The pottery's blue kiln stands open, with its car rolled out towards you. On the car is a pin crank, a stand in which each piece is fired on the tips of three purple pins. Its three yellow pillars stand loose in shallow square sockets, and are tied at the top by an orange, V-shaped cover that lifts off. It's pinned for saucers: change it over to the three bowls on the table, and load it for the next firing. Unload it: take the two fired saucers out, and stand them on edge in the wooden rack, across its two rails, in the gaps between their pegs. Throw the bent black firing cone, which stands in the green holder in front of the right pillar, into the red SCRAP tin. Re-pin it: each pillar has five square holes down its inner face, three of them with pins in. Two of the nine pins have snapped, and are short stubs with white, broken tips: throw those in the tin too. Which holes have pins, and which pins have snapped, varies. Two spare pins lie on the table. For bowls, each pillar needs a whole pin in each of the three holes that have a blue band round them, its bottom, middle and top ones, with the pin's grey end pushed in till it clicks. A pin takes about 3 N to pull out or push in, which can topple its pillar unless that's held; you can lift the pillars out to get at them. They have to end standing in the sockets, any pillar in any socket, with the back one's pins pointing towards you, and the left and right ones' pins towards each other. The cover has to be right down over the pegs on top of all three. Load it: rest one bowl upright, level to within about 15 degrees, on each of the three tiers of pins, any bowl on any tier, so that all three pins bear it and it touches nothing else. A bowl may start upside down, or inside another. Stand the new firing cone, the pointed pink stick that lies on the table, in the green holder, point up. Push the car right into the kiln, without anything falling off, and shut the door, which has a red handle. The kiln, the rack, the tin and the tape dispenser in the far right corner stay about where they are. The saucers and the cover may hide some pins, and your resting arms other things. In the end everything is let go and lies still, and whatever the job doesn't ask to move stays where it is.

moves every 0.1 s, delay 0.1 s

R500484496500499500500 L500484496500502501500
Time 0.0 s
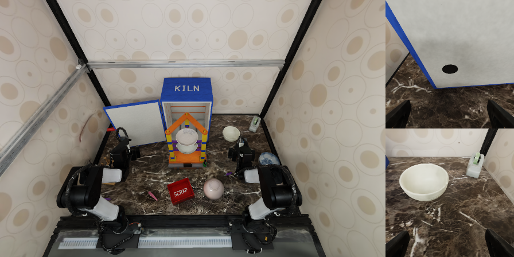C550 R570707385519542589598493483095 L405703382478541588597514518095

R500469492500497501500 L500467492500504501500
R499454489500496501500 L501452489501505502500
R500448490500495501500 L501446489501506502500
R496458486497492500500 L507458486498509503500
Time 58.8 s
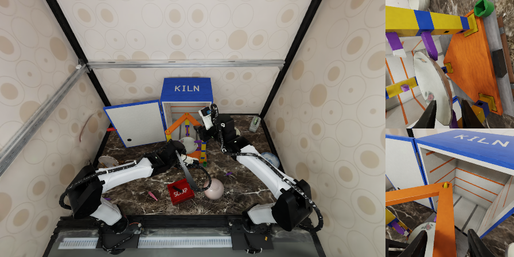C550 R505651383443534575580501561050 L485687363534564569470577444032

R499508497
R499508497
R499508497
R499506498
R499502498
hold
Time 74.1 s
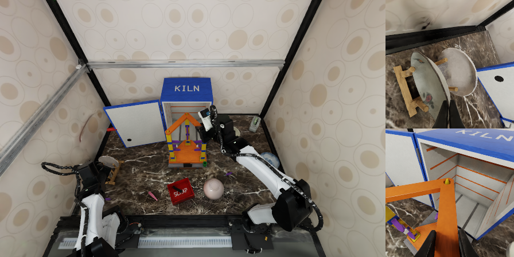C550 R504653382443535574579501561026 L385693344465563569544446572003

L500506501
L500507501
L500508501
L501509501
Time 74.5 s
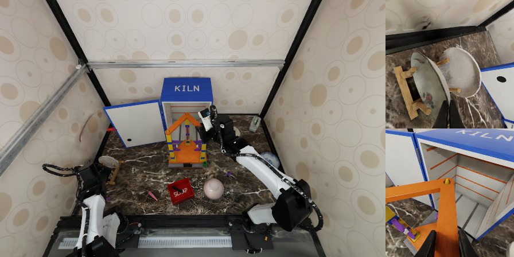C550 R504653382443535574579501561026 L384695344464562570544446571003

L501508501
L501505501
L501503501
L501503500
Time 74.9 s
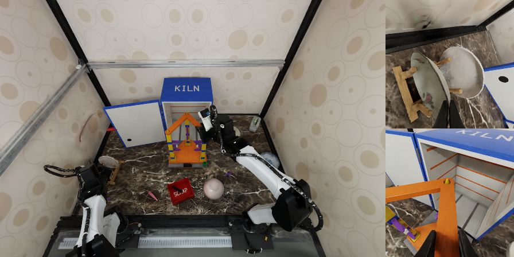C550 R504653382443535574579501561026 L384697344464562570544445571003

L501503500
L501503500
L501503500
L501503499
L501503499
L501503499
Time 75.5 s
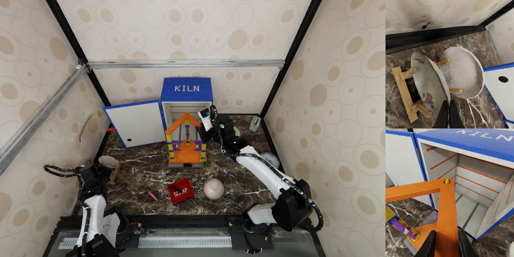C550 R504653382443535574579501561026 L384697344464562570545445571003

L502503499
L501503499
L501503499
L501503499
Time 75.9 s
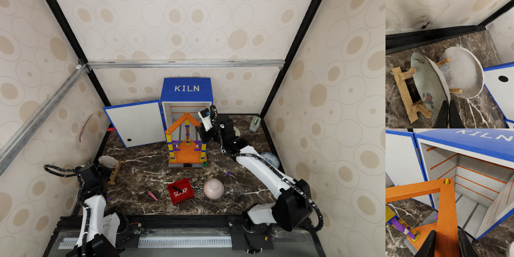C550 R504653382443535574579501561026 L384697344464561570545446570003

L501503499
L501503499
L501503499
L501503499
L501503499
L501503499
L501503499
L501503499
L501502499
L501502499
L501502499
L501502499
L501502499499500499519
L501502499499500499519
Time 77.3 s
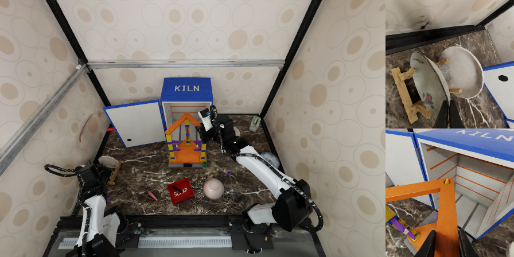C550 R504653382443535574579501561026 L384697345465561571546446570006

L501502499499500499512
L501502499
L501502499
L501501499
hold
L501501499
L501502499
L501501499
L501501499
L501501499
L501502499
L501502499
L501501499
hold
L501501499
L501502499
L501502499
L501501499
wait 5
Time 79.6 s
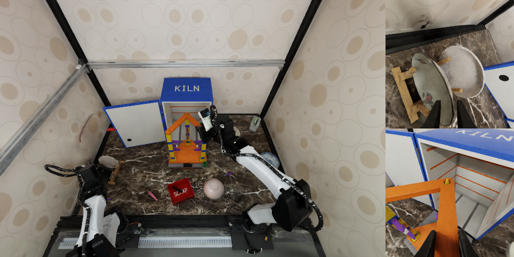C550 R504653382443535574579501561026 L385697344465562571546446570021

hold
hold
hold
hold
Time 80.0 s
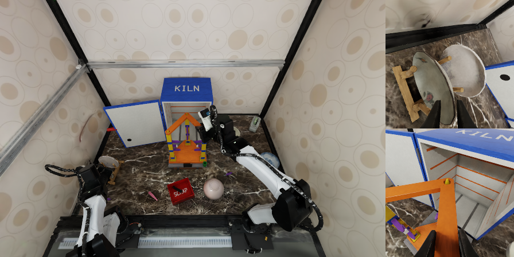C550 R504653382443535574579501561026 L385698344465562570546446571021

R500494500500500500490 L503487492
R500488500 L507476484
R500481500 L512466479501501501500
R500475500 L513465477500503501500
R499469501 L515481480496506500500
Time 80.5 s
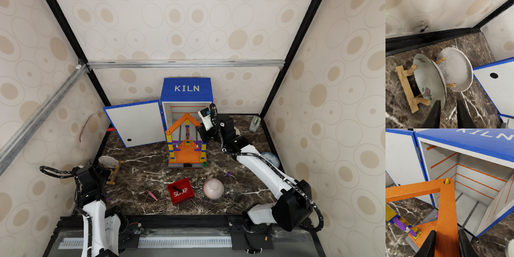C550 R505652381443538573579501561026 L386691341464559572547445569021

R499465501503500502490 L516494484493509499500
R498463501503500502490 L518500489494512500500
R498464501503500502490 L518496493496514502500
R497463501503500502490 L519492496498517504500
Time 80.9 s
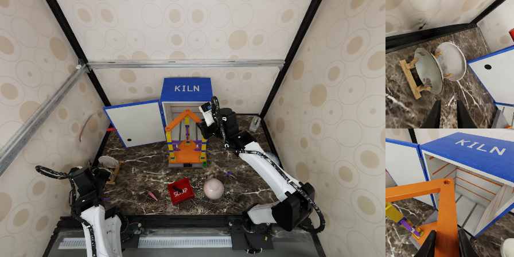C550 R505643380443538573579501561026 L391685336469561573551446567021

R497462500503500502490 L521490499499520505500
R497460504502500502490 L524490500499523506500
R498459508 L527490501499527506500
R499465519502501501490 L529489501499529507500
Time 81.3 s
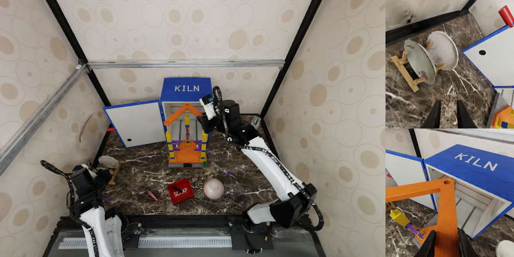C550 R506634380443538573579501561026 L395684335478562576562449560021

R502474527 L530489501500530507500
R505485538502505501490 L531491503500530507500
R508492544502508501490 L530493504501529506500
R505493534503506502490 L523494504502523505500
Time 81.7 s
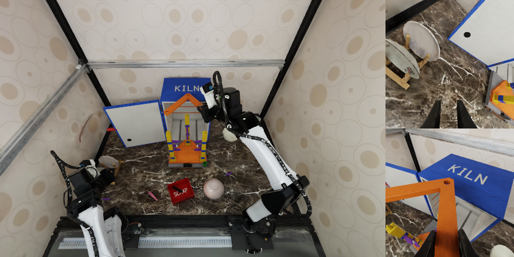C550 R506625388446538575581501558026 L403681335497562578579453540021

R507492537504509502490 L521495507503522505500
R509489540505512503490 L521495509505523505500
R510486542506513504490 L520494510505522504500
R512492545506514504490 L521493513507524505500
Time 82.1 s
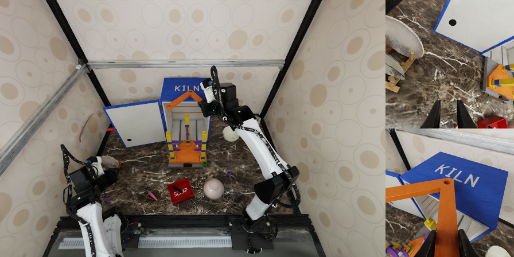C550 R508627398452540578585501553026 L408682336510563577586456524021

R513496546506515504490 L524492517509526506500
R509500537507512505490 L526491519511529506500
R505502527508508505490 L526491520512529506500
R503501516508505505490 L525491519513529506500
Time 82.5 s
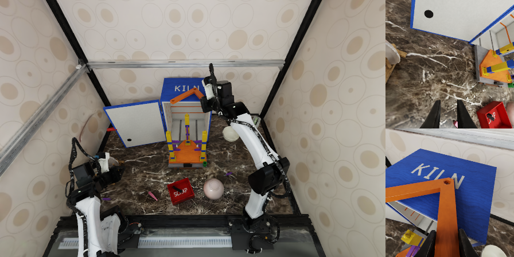C550 R511633409461542582590500543026 L414683339527561575590457503021

R502502512508504505490 L526490519514530506500
R504499507505503504490 L527489519516529505500
R504498505504503503490 L527488520517529504500
R504497505503503502490 L527486520520529503500
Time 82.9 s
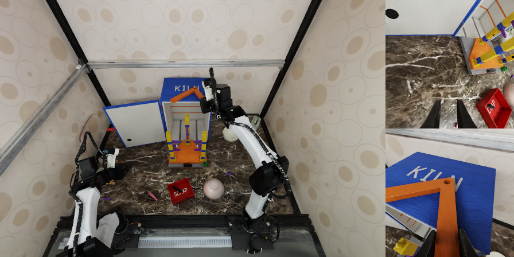C550 R511635411461538584591500542026 L420685344544558568589460476021

R504497505503503502490 L527486520520529502500
R504496504502503502490 L528485520521529502500
R504496504502503502490 L528484520522529502500
R504496504502503502490 L528484519523528501500
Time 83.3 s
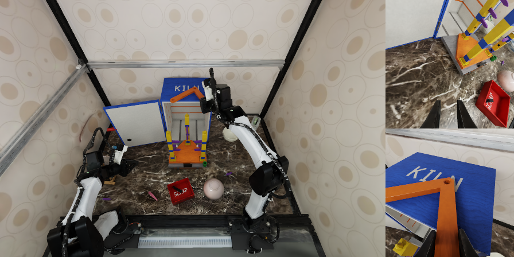C550 R511635411461537584591501542026 L427686349561551560579464450021

R504496504502503502490 L527485518523527500500
R504496504502503502490 L528486517523527498509
R504496504502503502490 L528486517524527497509
R503496503502502502490 L529486517525526495515
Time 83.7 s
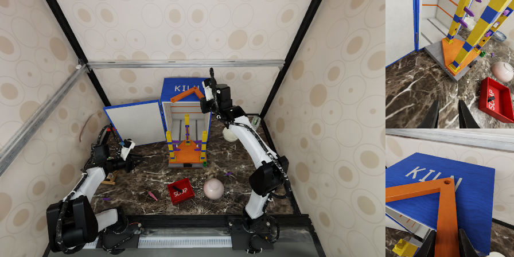C550 R511635411462537585591501541026 L433686354573544552566472430025

R503496503 L529486516525525494510
R502496502 L521486511520519495506
R502496502 L519485510519517495510
R501496501 L518486508518516494510
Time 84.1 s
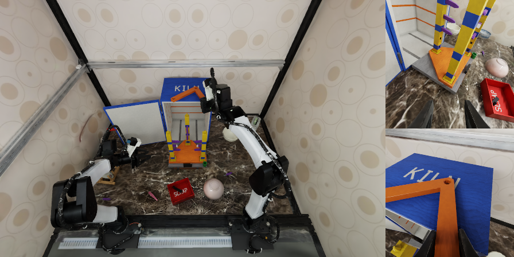C550 R511635412463537585592502539026 L439686360585534541548482414039

R501496501 L519489508516517494506
R501496501 L514491504512513495500
R501496501 L512490503512511495510
R501496501 L512491501511511495510
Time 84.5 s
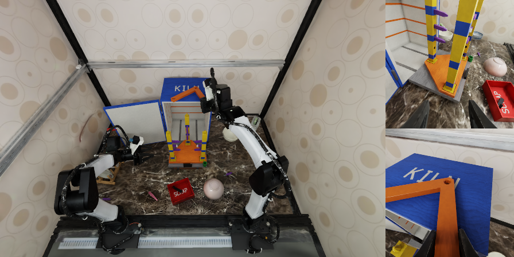C550 R511635412463537585592502539026 L443686363590527534537491408049

R501496501 L513493502510511495506
R501496501 L512494503509511496500
R501496501 L512493502509511496500
R501496500 L512493502508510496500
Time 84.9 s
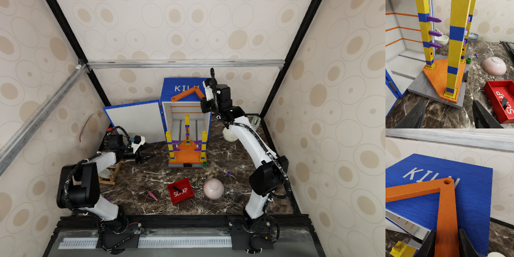C550 R511635412463536585592502539026 L445685365593523529530498405059

R501496500 L509495499505508496500
R500496500 L507496496503506496500
R500496499 L505496496502505496500
R499496499 L504496496501504496500
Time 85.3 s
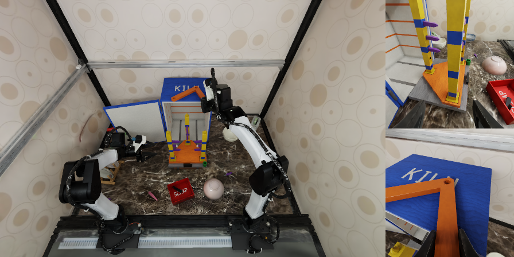C550 R512635413463536586592502539026 L447684367595520525525504403059

R499496499 L504497496500504497500
R499496499 L504497496500504497500
R499496499 L504497496500504497500
R499496499 L504497496500504497500
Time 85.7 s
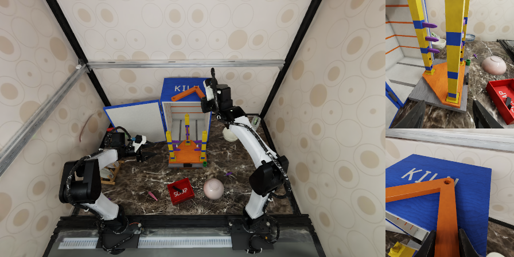C550 R512635413463536586592502539026 L447684367595520525524505403059

R499496499 L504497496500503497500
R499496499 L504497496499503496500
R499496499 L504497496499503496500
R499496499 L504498496499503496500
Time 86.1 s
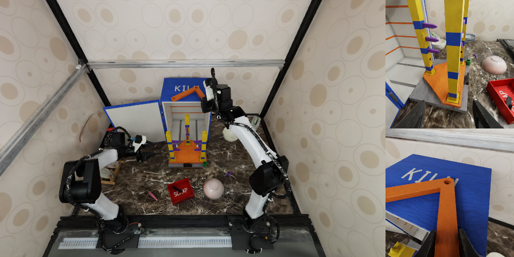C550 R512635413463536586592502539026 L447684367595520525524506403059

R499496499 L504498495499503497500
R499496499 L504499495498503497500
R499496499 L504499495498503497500
R499496499 L504499495498503497500
R499496499 L504499495498503497500
R499497499 L504499495498503497500
R500497499 L504499495498503497500
R500497500 L504499495498503497500
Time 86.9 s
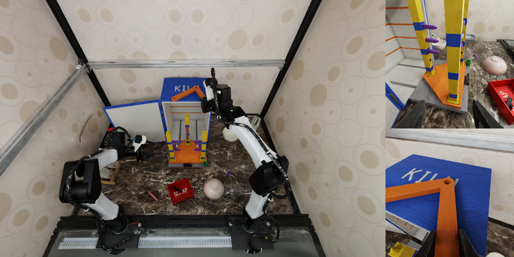C550 R512635412463536586592502539026 L447684367595519524524506403059

R500498500 L503499496499502498500
L501500498
hold
hold
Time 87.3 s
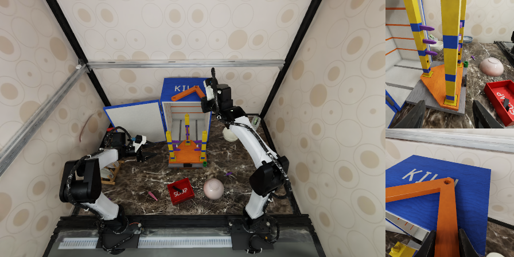C550 R512634412463536586592502539026 L448684366596518523522505403059

R500499500501500500525
R500499500501500500525
R500500500500500499517
R499507500
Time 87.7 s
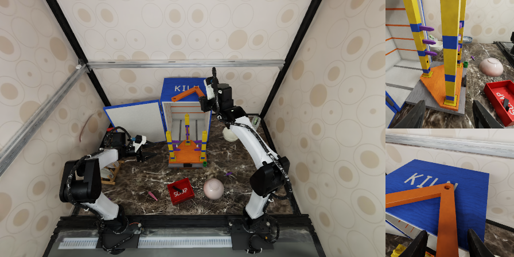C550 R512632412463533587592502539049 L448684366596518522522505403059

R499512501497500498500
R499512501496500498500
R499512501496500498500
R498513501496499498500
R498513501496499498500
R498513501496500498500
R499513501496500498500
R499513501496500498500
R499513501496500498500
R499513501496500498500
R499513501496500498500
R499513501496499498500
R498513501496499498500
R498513501496500498500
R499513501496500498500
R499513501496500498500
R499513501496500498500
R499513501496500498500
R499513501496500498500
R500513501496500498500
R499513501496500498500
R499513501496500498500
R499513501496500498500
R500513502496500498500
R500513502496500498500
R500512501497500498500
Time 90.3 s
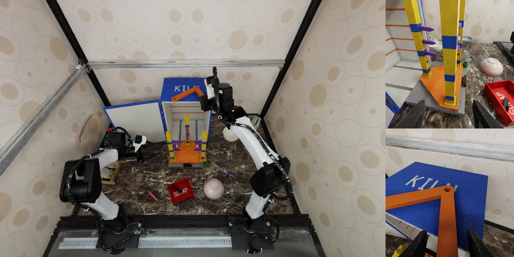C550 R512631412463532587592502539049 L448684366596517522522505402059

R499511501497500498500
R499511501497500498500
R503501493497499498500 L511508502500501499500
R507492485497499498500 L521516505
R512488472497497499500 L527515507500504500500
R516482460499495500500 L526507513502504501500
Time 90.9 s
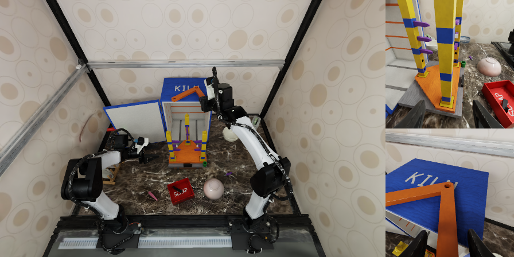C550 R513631411463534586592502539049 L452688364597517519519501402059

R519488454500492500500 L519498517505503501500
R520504454499490499500 L516495518506502501500
R515518461497489498500 L513495517506502502500
R510527464497487498500 L509495514505501502500
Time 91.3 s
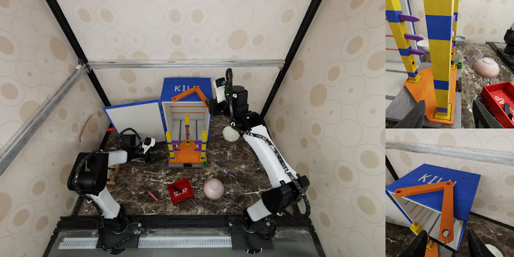C550 R519623398459530586591503542049 L458690366598516513513500401059

R507527464498486499500 L505495512504499502500
R507523463499485500500 L502496508503498502500
R504520462501486500500 L501497507503498502500
R500522463503485501500 L501497507503498502500
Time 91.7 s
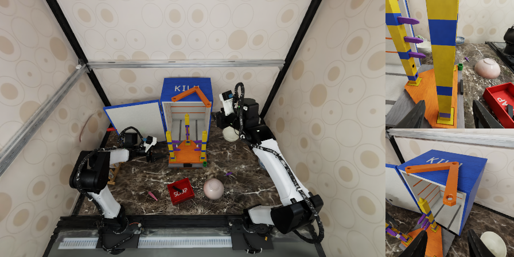C550 R525631384450533580586505551049 L460690367598516511511502401059

R497527464502486500500 L502497507503498502500
R495531468502487500500 L502497507503498502500
R493531470502487501500 L501497507503498502500
R493534470502488501500 L501497507503498502500
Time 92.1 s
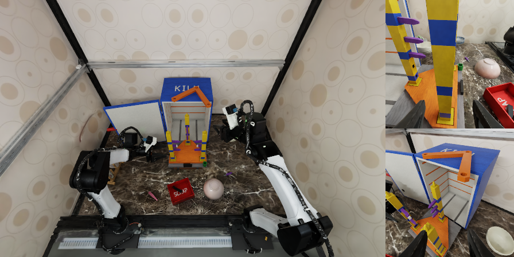C550 R526638373442531575580505559049 L460690367598515511511502401059

R494523480502491500500 L501497507503498502500
R494523480503491500500 L501497507503498502500
R493525478503490501500 L501497507503498502500
R493536471502489501500 L501497507503498502500
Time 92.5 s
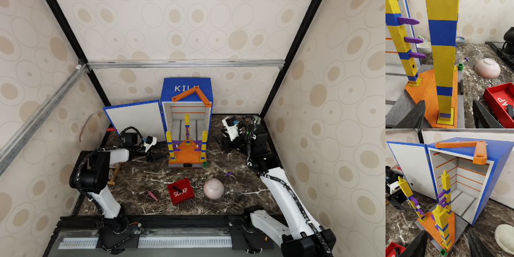C550 R525647364435529570575506566049 L460690367598516511511502401059

R494526479501491500500 L501497507503499502500
R493524481503490501500 L501497506
R491527481504489501500 L501497504
R490537476503487501500
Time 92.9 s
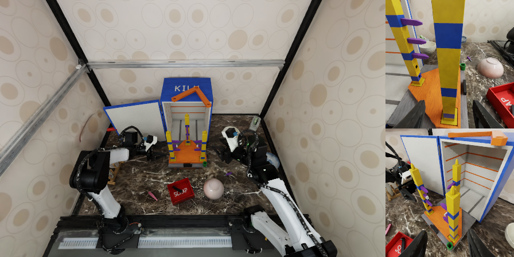C550 R524653357430526566570506571049 L460689369598517512512504401059

R487538475503485502486
R485534478505483502486
R485532480505483503493
R488520486505486502500
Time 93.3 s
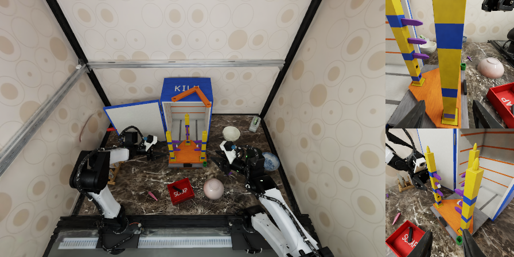C550 R521665349422523559561506579036 L460689369598517513512504401059

R490517488505488502490
R491514489506489502490
R492518489504490501494
R493518490503491501500
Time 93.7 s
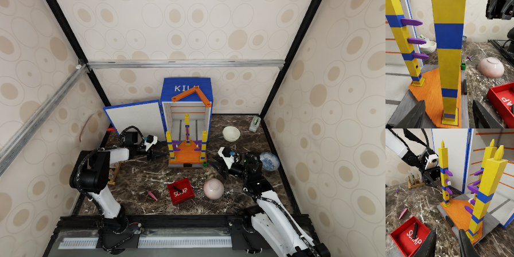C550 R518671345415519550551504586027 L460689369598517513512504401059

R493514492503492501500
R494515492502492501500
R494515493501493500500
R495516492500493500500
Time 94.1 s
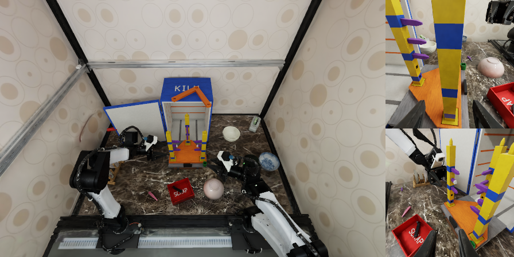C550 R516674343412515545546502589026 L460689369598517513512505401059

R495516493500493500500
R496515493499494500500
R497513494499495499500
R498510495499497499500
